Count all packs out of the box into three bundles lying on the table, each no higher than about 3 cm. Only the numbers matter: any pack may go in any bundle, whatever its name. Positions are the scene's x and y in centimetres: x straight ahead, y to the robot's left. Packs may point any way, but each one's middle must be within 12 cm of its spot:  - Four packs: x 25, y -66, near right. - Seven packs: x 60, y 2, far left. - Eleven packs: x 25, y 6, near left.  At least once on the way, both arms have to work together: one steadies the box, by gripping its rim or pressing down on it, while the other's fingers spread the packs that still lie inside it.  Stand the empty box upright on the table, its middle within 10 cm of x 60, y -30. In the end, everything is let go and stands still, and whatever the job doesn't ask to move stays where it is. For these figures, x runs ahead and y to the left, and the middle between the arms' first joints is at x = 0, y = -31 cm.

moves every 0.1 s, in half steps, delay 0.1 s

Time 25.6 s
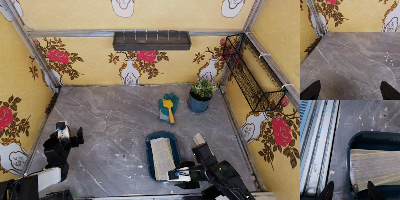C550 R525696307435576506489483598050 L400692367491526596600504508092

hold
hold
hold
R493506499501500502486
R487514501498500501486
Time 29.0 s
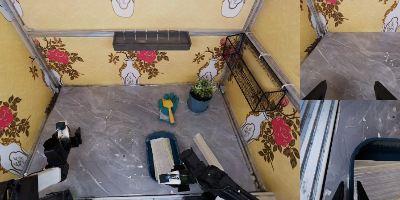C550 R517706307434575505489484598016 L400692367491526596600504508071

R499500503502500499492 L500500500500500500493
R499500503502500499495
R499500503500500500495
R499500503500500500495
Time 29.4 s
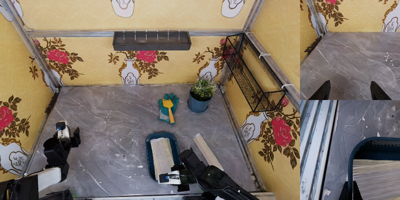C550 R517706307434575506489483598005 L400692367491526596600504508062

R499500503500500500495
R499500503500500500504
hold
R498490501 L510496501496502502500
R500480500 L522494502492504502500
R500458500 L544484505485508506500
R498438501 L559474508478512510500
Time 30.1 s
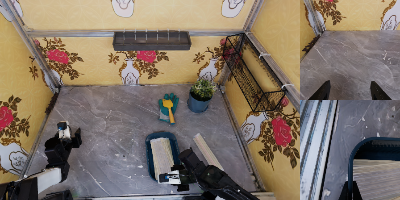C550 R517706307435576505489484598005 L403692367494529596600504506062

R487432505503506501500 L583470509467516514500
R474432514507512505500 L596478504453516519500
R450448525510530506500 L614488499440518524500
R433460537510548506500 L619494492433518528500
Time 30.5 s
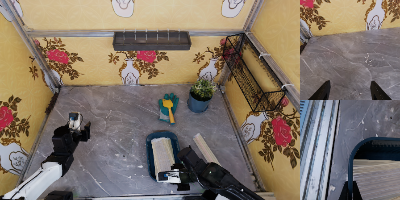C550 R516701306438578504492488599005 L420682371505537593599509492062

R413464553512564509500 L619504480428518531500
R398458572517578514500 L618514469424518533500
R391450583520588519500 L611522453427516533500
R389450584519592522500 L604524445431514533500
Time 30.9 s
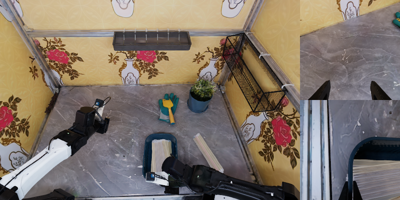C550 R507703306447583515509488599005 L446675373513562578594516471062

R392448582520594523500 L596528434441510530500
R397448578518592524500 L589528430448508526500
R410448568520582523500 L586530423454506525500
R426452561520570523500 L585528421458506523500
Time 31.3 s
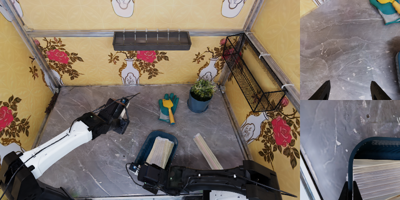C550 R492704313459584536545484588005 L467676366514581558588517455062

R452466549519550522500 L585526421462506523500
R472482540519534517500 L584526420464506522500
R485488531517522514500 L580526422464504522500
R490492524515514510500 L578526423463504520500
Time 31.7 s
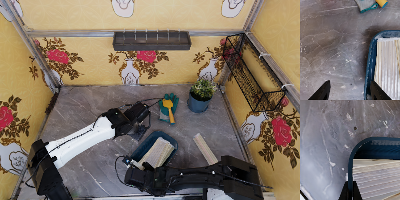C550 R485705318464580548564484575005 L489679354511590541582516444062

R494496517513508507500 L564524430467504518500
R497502515512506505500 L549524436469504519500
R498506513509504504500 L526520447476502518500
R499508510508504502500 L512516459479500516500
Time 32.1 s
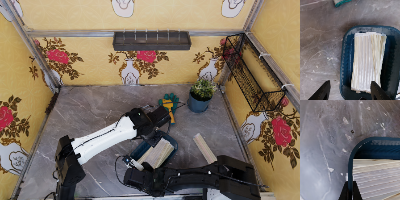C550 R484705319464578551566483573005 L501681347509595531578513439062

R499508507505504502500 L494514469484498513500
R501510506505504502500 L487510480488496511500
R503510505 L482510485491496509500
R506508503 L486508487493498508500
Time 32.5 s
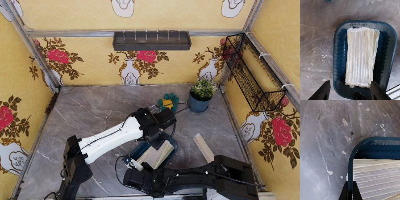C550 R483706320463576553568483572005 L503681344506596526578512438062

R508508502 L488508491493498508500
R508508502 L488508491493498508500
R508508502 L490508490495498507500
R507508501 L490510490495498507500
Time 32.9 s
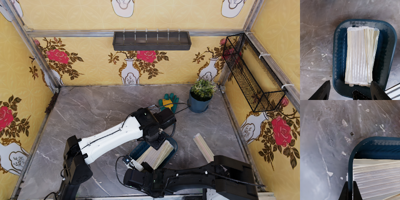C550 R483706320463576553568484572005 L503681344506596526578512438062

R508508502 L488510491495498507500
R508508502 L488510491495498507500
R508508502 L488510491495498507500
R508508502 L490510490495498507500
R507508501 L489510492495498507500
R507508501 L491510491495498507500
R507508501 L491510491495500507500
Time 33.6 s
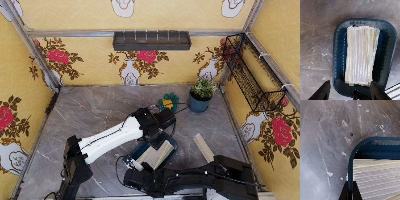C550 R483706320462576553568484571005 L503681344505597525578512438062

R507508501 L492510493495500507500
R507508501 L492508493497500506500
R507508501 L494508494497500506500
R509508500 L494508494497500506500
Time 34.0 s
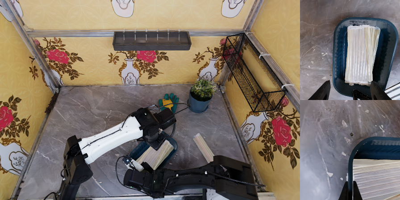C550 R483706320462575554568483571005 L502681343505597525578512438062

R509508500 L494508494497500506500
R509508500 L494508494497500506500
R509508500 L494506494497500506500
R509506500 L494506494
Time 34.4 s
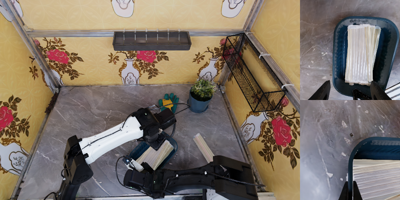C550 R483706320462575554568483571005 L502682343504597524578512438062

R509506500 L496502497
R509508500 L496500497
R509506500
R509506500
R509506500 L500528509502498499494
R509506500 L502556520502498499494
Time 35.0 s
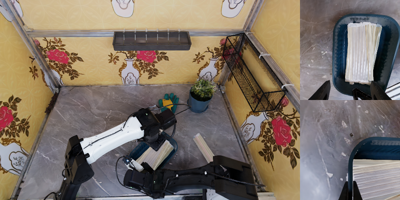C550 R483706320462575554568483571005 L502683343503597524577513438060

R509506500 L502580529503498496490
R509506500 L506562527504498495493
R508506498 L510562535507498492500
R508506498 L513560541508498489500
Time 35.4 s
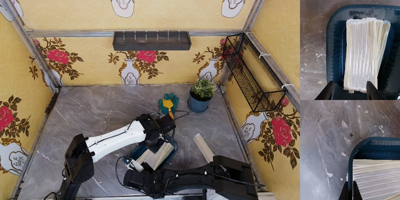C550 R483706320462575554568483571005 L502694344502597523578513439049

R508506498 L510566538507498492500
R508506498 L507562537505500493500
R508506498 L508548532506500494500
R508506498 L507540526506502494500
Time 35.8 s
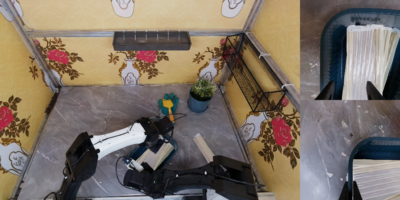C550 R483706320462575554568483571005 L503704348504597525579512440049

R506506499 L506534519504502495500
R504506500 L501532518
R504504500 L498530517
R504504498 L496528514
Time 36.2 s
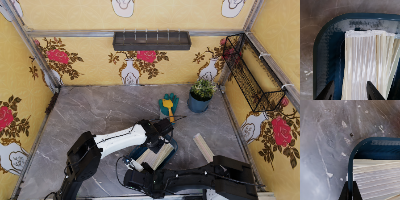C550 R483706320462575554568483571005 L504707350506596527579512440049

R505506497 L494528510
R504504498 L493528508
R504504500 L493528508
R504504500 L493522508
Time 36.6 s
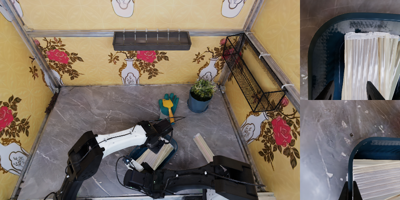C550 R483706320462575554568483571005 L504710350506596527579512440049

R504504498 L492518507
R505506497 L492512507
R505506497 L491512505
R504504500 L491510505
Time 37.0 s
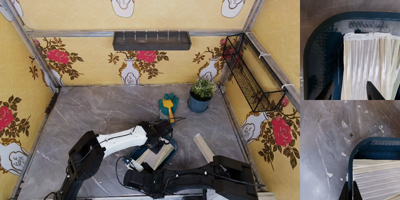C550 R483706320462575554568483571005 L505711350507596527579511440049

R504504500 L491510505
R504506498 L491512505
R505504497 L491510505
R505504497 L491510505
R504506498 L491512505
R504504500 L491512505
R504504500 L491510505
R504506500 L489512506
R505506497 L487512509499498503494
R505504497 L484514516497494504494
R505506497 L483522514496494505492
R504506498 L483528511497496506495
R504504498 L488520507
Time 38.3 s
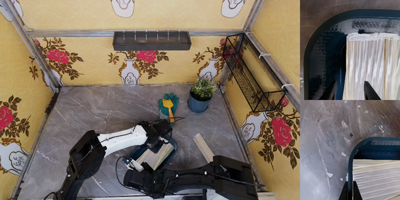C550 R483706320462575554568483571005 L503713351505596526580512441041

R504504500 L492518502497498504500
R504506500 L492518502
R504506498 L490522503497498504500
R504504498 L490524503496498505500
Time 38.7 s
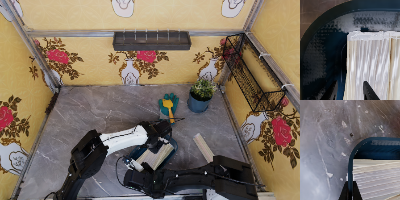C550 R483706320462575554568483571005 L503715351503597525580513441039

R504504498 L490526503496498505500
R505506497 L490526503496498505500
R504506498 L489526501496498505500
R504506498 L490524503496498505500
R504504500 L490526503496498505500
R504504500 L489524501496498505500
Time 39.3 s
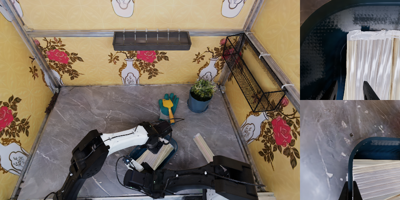C550 R483706320462575554568483571005 L503715351503597525580513441039

R504506498 L489524501
R504506498 L490524503
R504504498 L490524503
R504504498 L489524501
R504506498 L489526501
R505506497 L490524503
R504504498 L489526501
R504504498 L489524501
R504506498 L489524501
R504506498 L489524501497498504519
R504504498 L490524503497498504519
